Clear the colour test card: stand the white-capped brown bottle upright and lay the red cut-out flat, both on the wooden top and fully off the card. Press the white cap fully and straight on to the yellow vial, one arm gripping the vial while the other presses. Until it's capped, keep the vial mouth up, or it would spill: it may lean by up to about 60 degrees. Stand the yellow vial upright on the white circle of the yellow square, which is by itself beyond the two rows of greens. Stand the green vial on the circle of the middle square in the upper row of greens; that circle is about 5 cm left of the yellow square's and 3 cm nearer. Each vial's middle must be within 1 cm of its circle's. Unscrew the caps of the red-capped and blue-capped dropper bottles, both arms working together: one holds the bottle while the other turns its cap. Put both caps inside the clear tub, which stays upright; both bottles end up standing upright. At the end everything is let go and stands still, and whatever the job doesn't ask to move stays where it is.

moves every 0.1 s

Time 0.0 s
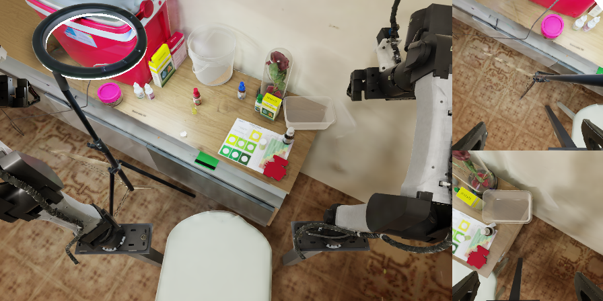C563 R581634354501588548600498501093 L371635349498589546600501504093

R492511501502500501495
R485523501503499501495
R480530502505500502492
R477526505509500502494
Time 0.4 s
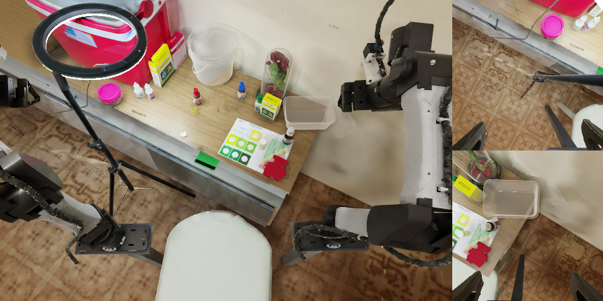C563 R576644352499589545600499503085 L371635349498589546600501504093

R478521510512501502491
R478521511512502503494
R478521513512502503492
R478522513512503503495
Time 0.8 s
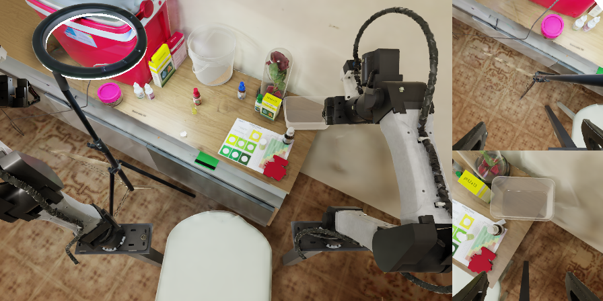C563 R568655352497587549600501505075 L371635349498589546600501504093

R478522513512503503492
R478521513513503504494
R479520514513503504492
R478520514513503504494
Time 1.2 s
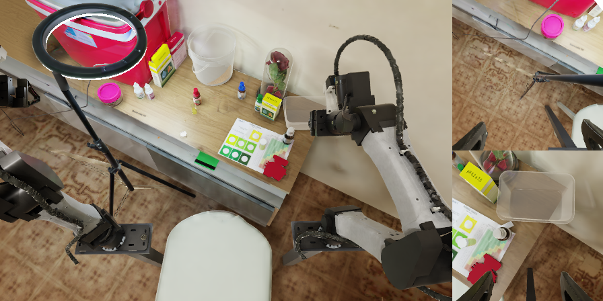C563 R561667353496584553600501506065 L371635349498589546600501504093

R477519515513503504492
R477519514513503505494
R479517514513503505492
R481512514513503505494
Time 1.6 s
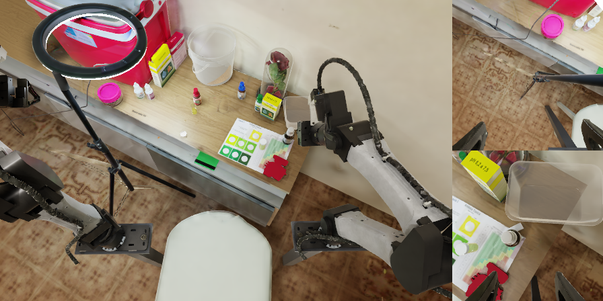C563 R554679353494582557600502507055 L371635349498589546600501504093

R483507514512503504500
R488498514511503504500
R491498513509503504495
R492500511507503503495
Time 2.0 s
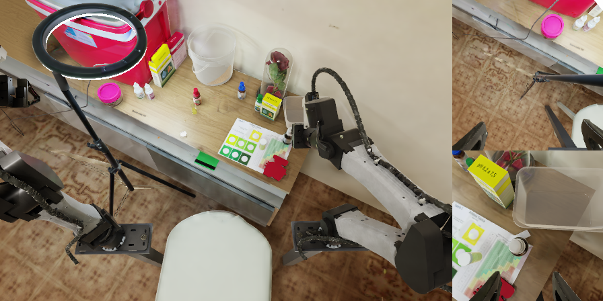C563 R551681356493577563600504506050 L371635349498589546600501504093

R491504508506502502500
R491504506505501502500
R493503506505501502500
R493502506505502502500
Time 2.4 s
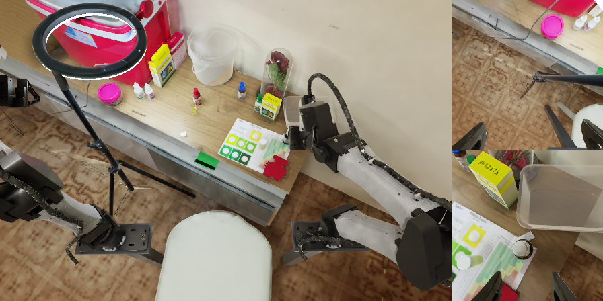C563 R549684356493576564600504506049 L371635349498589546600501504093

R493502506505501502500
R493502506504501502500
R496499506504502502500
R496497505504501502500
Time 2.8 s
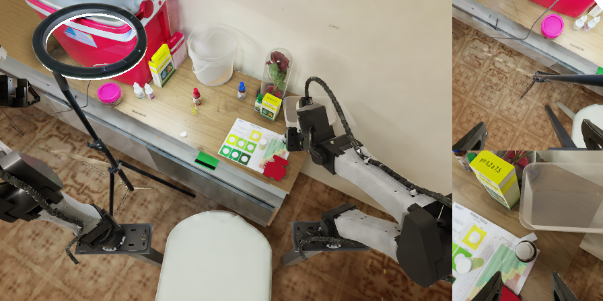C563 R548686356493575565600505506049 L371635349498589546600501504093

R497496504504501502500
R498496503503501501500
R498495503503501501500
R498495503503501501500
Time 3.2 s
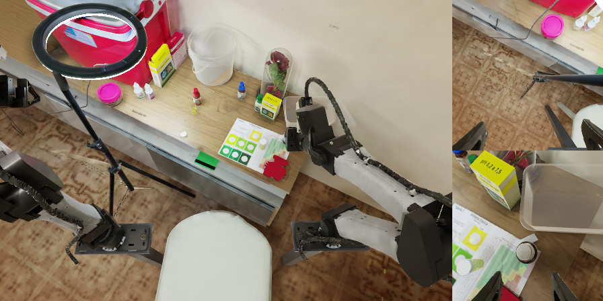C563 R548686357493575566600505506049 L371635349498589546600501504093

R498496503
R499496503
R499498502
R500499500
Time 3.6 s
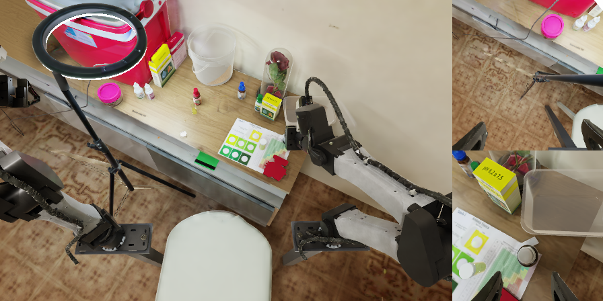C563 R547685358493573568600505505049 L371635349498589546600501504093

hold
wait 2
R499511506495501498500 L509509493504502499495
R498522512490501495500 L517518486507505499495
R497526515488502494500 L527522482511507498492
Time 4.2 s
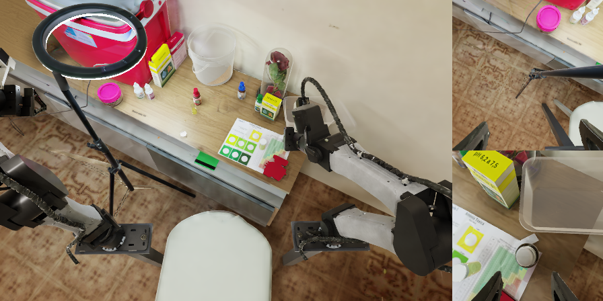C563 R547691358495578562600502504049 L374642345501589545600497503088

R497518517490502495500 L528515485516509500494
R497505516495502498500 L529513493519510501492
R498502514497502498500 L529515498519511500494
R500500508 L530517503519511500491
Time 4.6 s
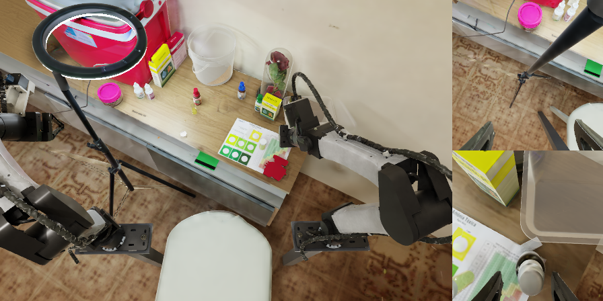C563 R546695361498583556600500504049 L384650339507583556600494495078

R501499506 L531516506519511500494
R502497505 L532515509519511500492
R501497505 L533514512519511500495
R501497505 L534514516518511499492
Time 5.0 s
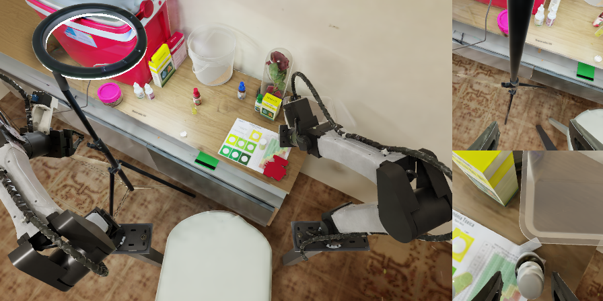C563 R546695362499583556600499504049 L395660338514574565599494486068

R501497505 L535514518518510499495
R501498503 L533512522517509498492
R502500501 L532511523517507498495
R503502499498501500460 L530509526517506497493
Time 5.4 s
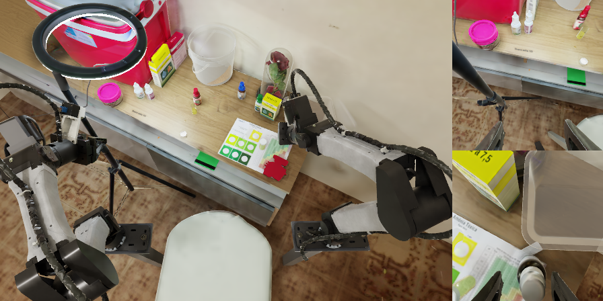C563 R546694363499583556600499503040 L407669342523566571596494474059

R502502499499501500460 L529509527516505497495
R501501499499500500479 L527506530516504498493
R500501499499500500487 L525505532516503498500
R502487495505497502487 L523504534516502499494
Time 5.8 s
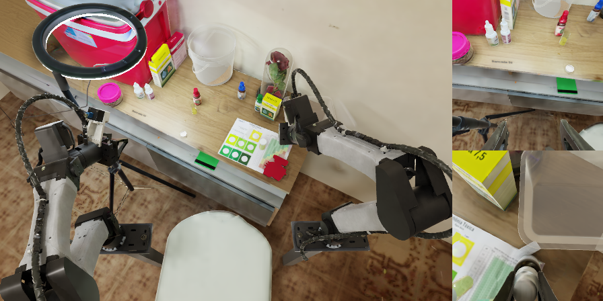C563 R546695363499583556600499502023 L419677347533558574593493464051

R504472490510495504487 L521503535516501499500
R503473490510495504490 L511494528515499499500
R510483488508492502490 L511495530514498499500
R517500485503489499490 L514495532515499499500
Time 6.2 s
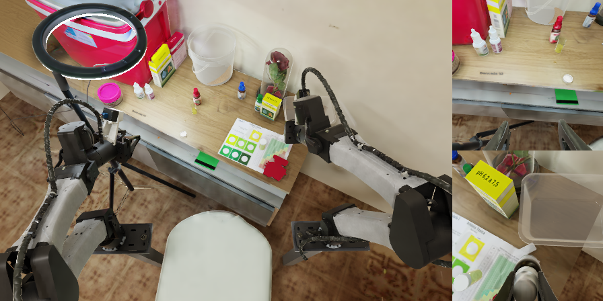C563 R549686361495577564600502505023 L426682354536552577592494461048

R527513486499489497490 L523499535515502499493
R528513491498489497490 L524502537515502498493
R515516496496489498490 L523498539517501498493
R503521496493490498490 L523492541520501498500
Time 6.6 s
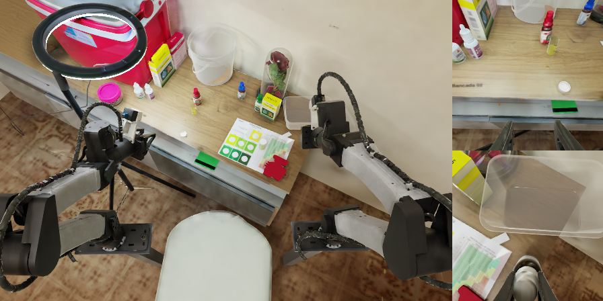C563 R560690359496579561600499507023 L435691361541550576589494455040

R494522495493491499490 L514481534519499498500
R492518495494493500490 L505476524517498498500
R493509497498494501490 L499472515514497498500
R494504498499495501490 L499478510510498499500
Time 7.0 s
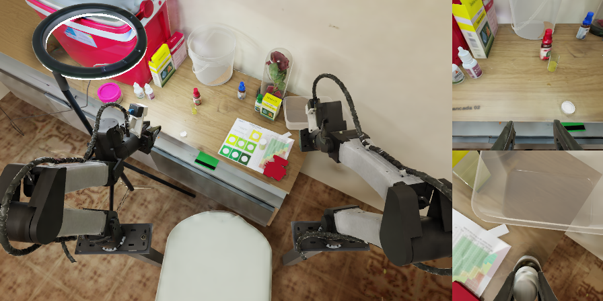C563 R559694358495583555599499511023 L438689367542542581589497455039

R494502498500496501490 L499486506506499499500
R494502498500496501490 L500488505505499499500
R494501499501496501490 L500490504505499499500
R495501499501496501490 L500492503503500500500
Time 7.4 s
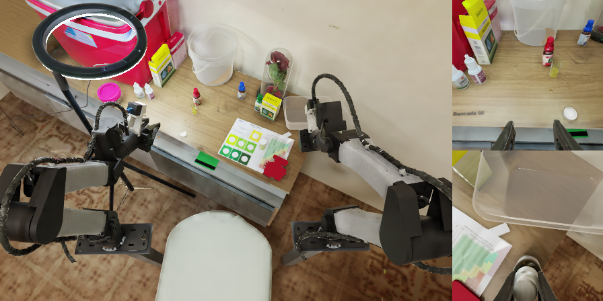C563 R559695358494584554599499512023 L438687368541538583590498456039

R496501499501497501522 L501495501
R497501499501498501522
R498501499501499501517
L501502500
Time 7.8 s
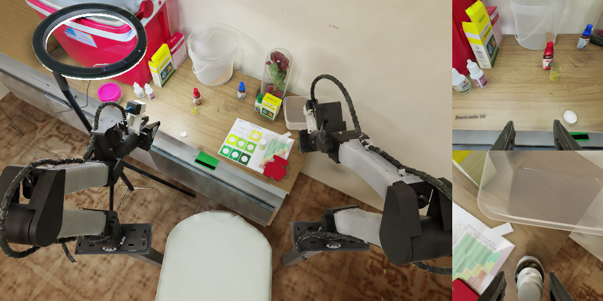C563 R558695357492584554599500514043 L438685368541536584590499456039

R501486496509500502500 L500502500
R502471492517500504500 L500502500
R502458489523500505500 L500502500
R500453490525500505500
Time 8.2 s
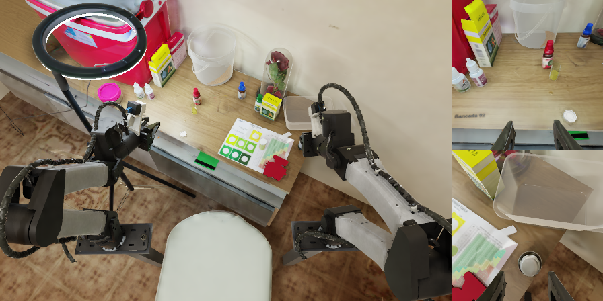C563 R558686354489572569599501515043 L438686368541537583590499456039

R489464490521495504500
R478476489516492503500
R467495492506488500500
R463505497500487499500
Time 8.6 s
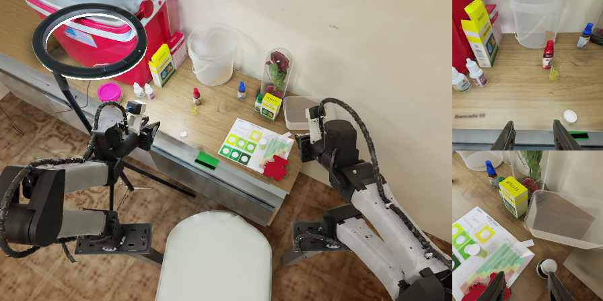C563 R550678351478559578596500527043 L438686368541537583590499456039

R464515501495488497500
R465518503493489496500
R466512504495490497500
R469505507497492498500
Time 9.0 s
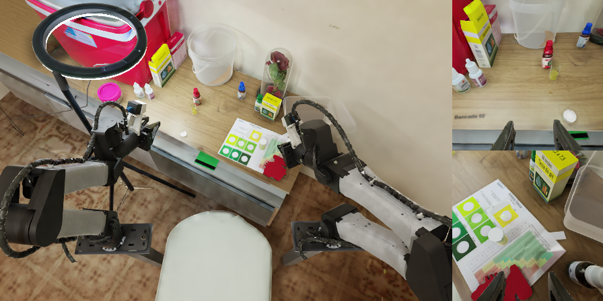C563 R539690349471571564591500542043 L438686368542537583590499456039

R472495510500493500500
R480489512503497501500
R483491510502497501500
R484493508502497501500
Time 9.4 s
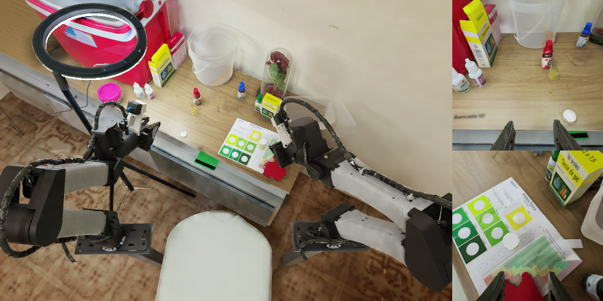C563 R534691350468573561588500547043 L438686368542537583590499455039

R484494508501497501500
R485494507501497501500
R486493507501497501500
R485492507501497501500
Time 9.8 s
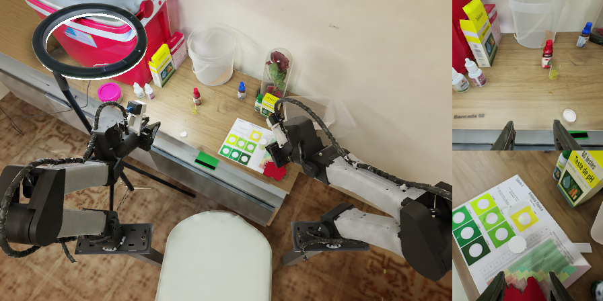C563 R531693350467574558587500549043 L438686368542537583590499455039

R485493507501497501500
R485494506501497501500
R488493506
R491492506
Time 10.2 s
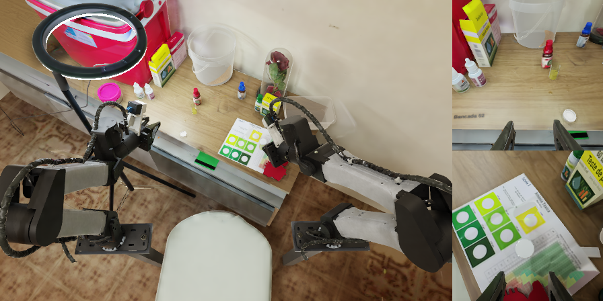C563 R529694350466575556586500552043 L438686368542537583590499455039

R492490506
R493490507
R493490506
R493490506
R494492505
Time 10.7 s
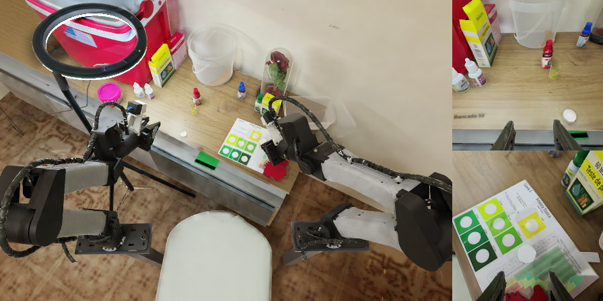C563 R527692351465574557585500552043 L438686368542537583590499455039

R497496503
hold
hold
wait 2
R498511505496500497500
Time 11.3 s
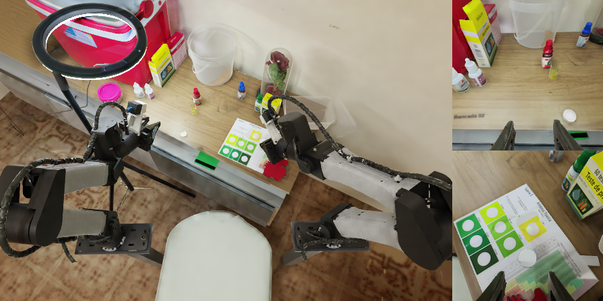C563 R527691352464574557585500552043 L438686368542537583590499455039

R495523510492500494500
R493527511490500493500
R495524510491500494500
R497514507495500496500
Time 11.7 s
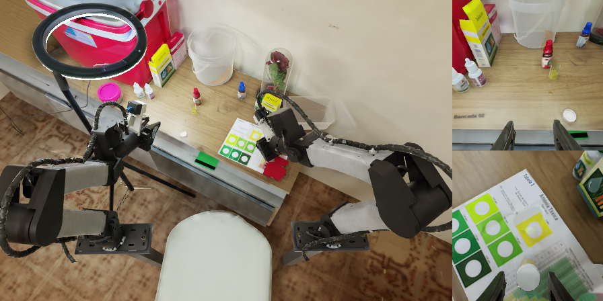C563 R524699356469581550585500552043 L438686368542537583590499455039

R498510505496500497500
R501507501497500498500
R502505499
R503504498
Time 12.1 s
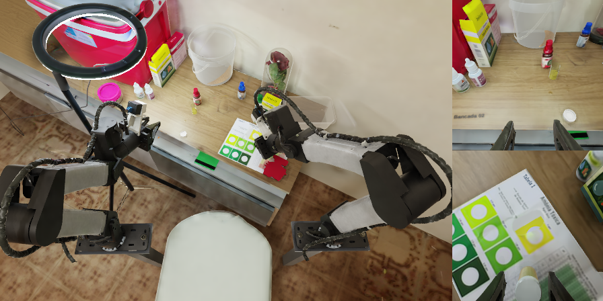C563 R524700357470582548585500552043 L438686368542537583590499455039

R504504498
R504504498
R503504498
R503504497
R502503497
R502503497499500499465
R502503498499500499465
R502503498499500499481
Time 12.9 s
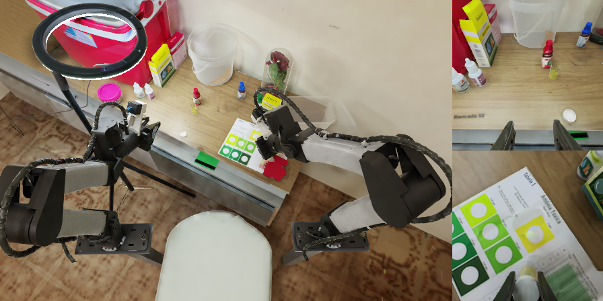C563 R524701357470583548585500553023 L438686368542537583590499455039

R502502498499500499486
R494489500503500502486
R486476501506499505486
R476474505506499505490
R465473508506499505490
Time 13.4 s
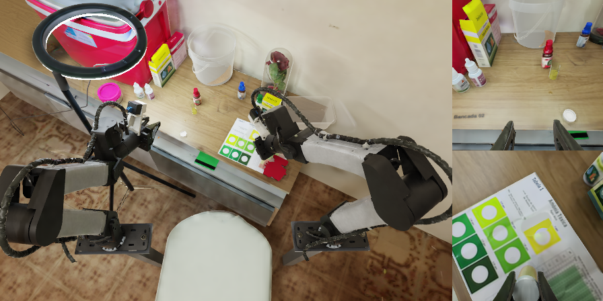C563 R520698356468581548583500555023 L438686368542537583590499455039

R472479510505500504490
R475490510502502502490
R481498508
R478498508500502500490
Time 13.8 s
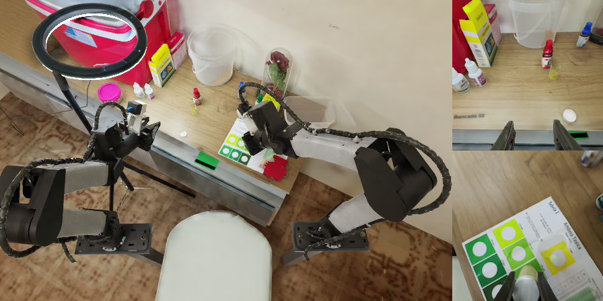C563 R512696358466581548582501557023 L438686368542537583590499455039

R483495507
R489498507501502500490
R494503505500503500490
R495506504499502499490
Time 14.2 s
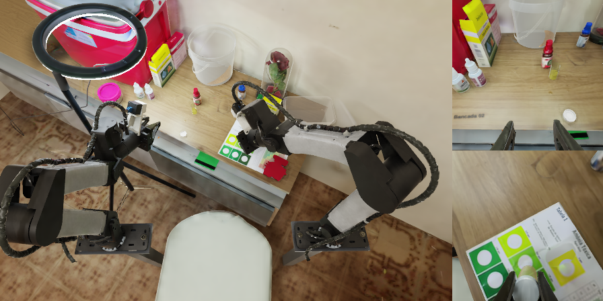C563 R509697359467582547582501557023 L438686368542537583590499455039

R495506504
R494503505500502499490
R494502505
R493501505501502500490
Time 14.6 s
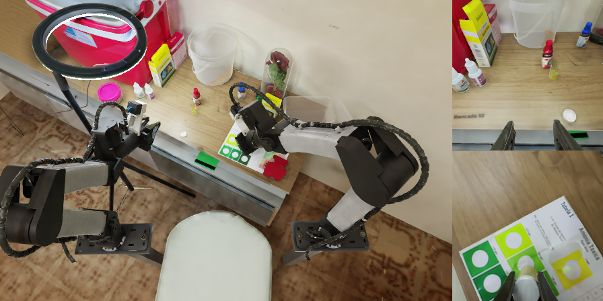C563 R508701359468584544582500557023 L438686368542537583590499455039

R495500504
R495498504
R496498504
R496498504
R496498504
R496498504
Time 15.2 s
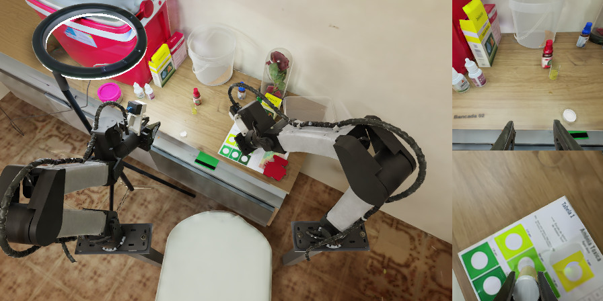C563 R508701360469584544582500557023 L438686368542537583590499455039

R496497504
R497498503
R498498502
R498498502
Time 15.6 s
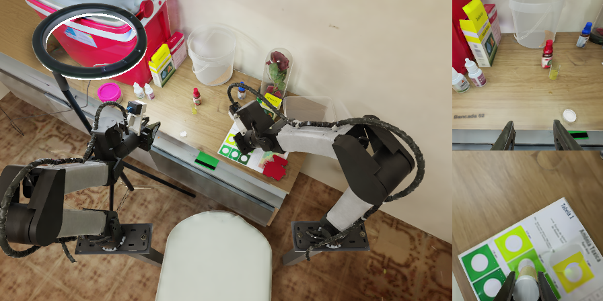C563 R507701360469584546583500556023 L438686368542537583590499455039

R499498501
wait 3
R499500501
R499502501499500499490
R499502501
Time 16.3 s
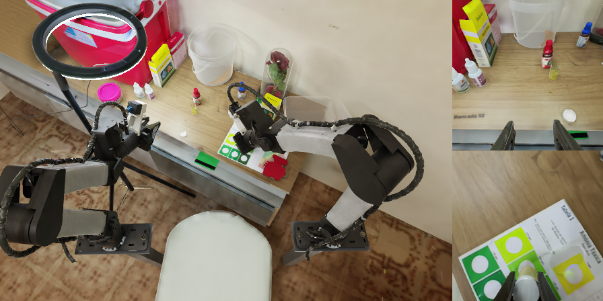C563 R507701361469583546583500556023 L438686368542537583590499455039

hold
R500502499499500499520
R501502499499500499520
R501502499499500499516
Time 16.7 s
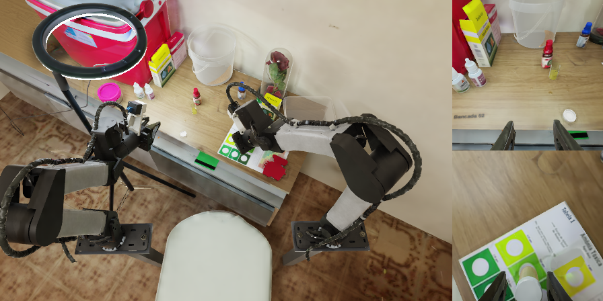C563 R506701361469583546583500556041 L438686368542537583590499455039

R501502499
R507481491504499504500
R513461483509499509500
R508456493515500513500
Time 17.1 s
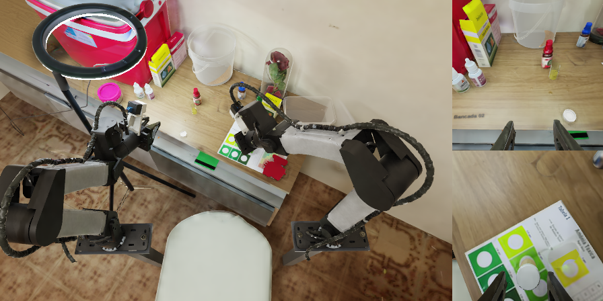C563 R508695359466580550583501556041 L438686368542537583590499455039

R498460508518501515500
R486481527516502513500
R482498534514502510500
R477504536513503509500
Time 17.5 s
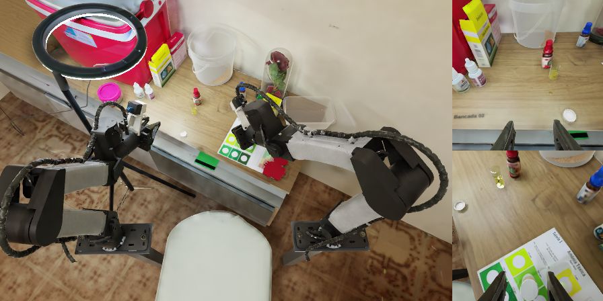C563 R504690364458568560583502555041 L438686368542537583590499455039

R472500536514503509500
R466492536515503511500
R462484538516504512500
R457482533516503512500
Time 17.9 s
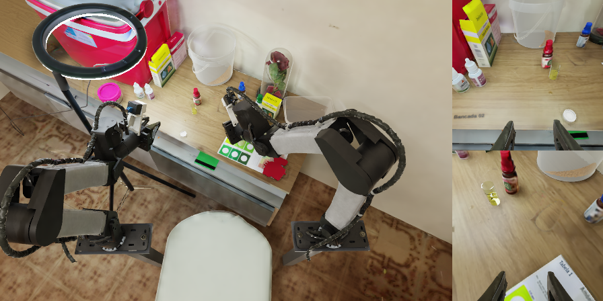C563 R496695374458561567585500553041 L438686368542537583590499455039

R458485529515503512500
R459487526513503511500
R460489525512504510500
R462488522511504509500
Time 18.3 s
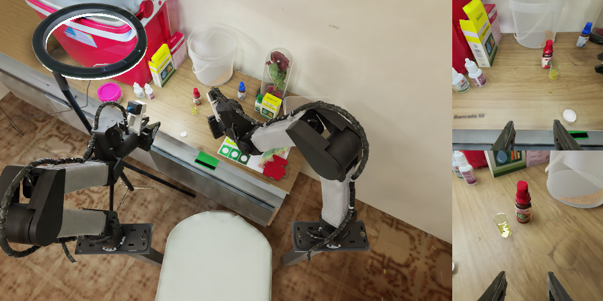C563 R483695382455551573585500552041 L438686368542537583590499455039

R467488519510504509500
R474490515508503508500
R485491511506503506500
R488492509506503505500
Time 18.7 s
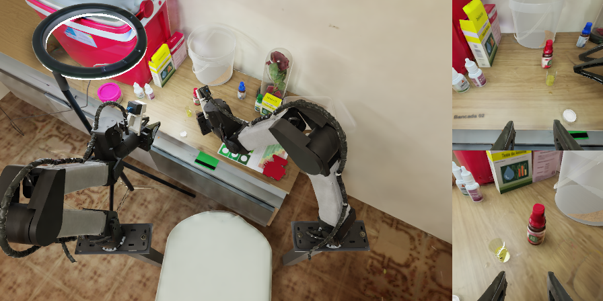C563 R475695386454545577586501551041 L438686368542537583590499455039

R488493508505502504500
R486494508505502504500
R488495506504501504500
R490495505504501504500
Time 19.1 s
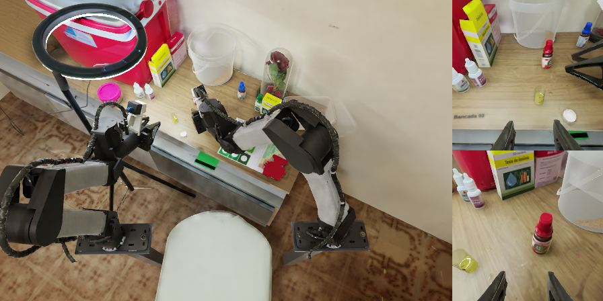C563 R471695387455542579587501550041 L438686368542537583590499455039

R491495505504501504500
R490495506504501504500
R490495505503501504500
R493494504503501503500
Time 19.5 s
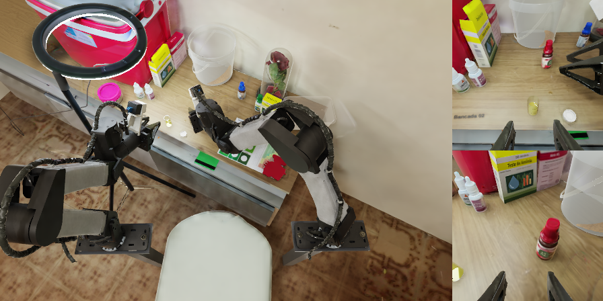C563 R468695389454540579587501549041 L438686368542537583590499455039

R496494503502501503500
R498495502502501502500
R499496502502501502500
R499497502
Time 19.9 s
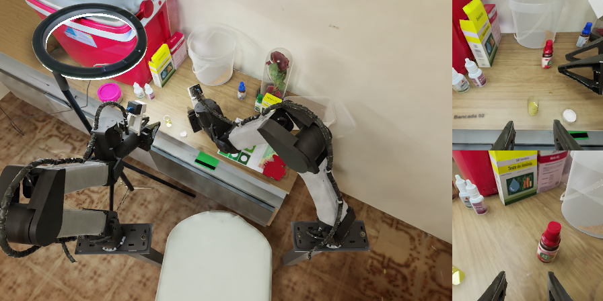C563 R468694389455539580587501549041 L438686368542537583590499455039

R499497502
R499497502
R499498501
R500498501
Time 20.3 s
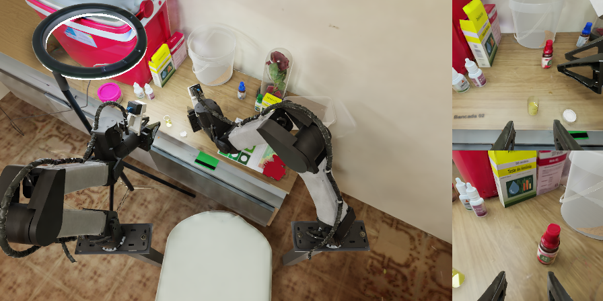C563 R468694389455538581587501549041 L438686368542537583590499455039

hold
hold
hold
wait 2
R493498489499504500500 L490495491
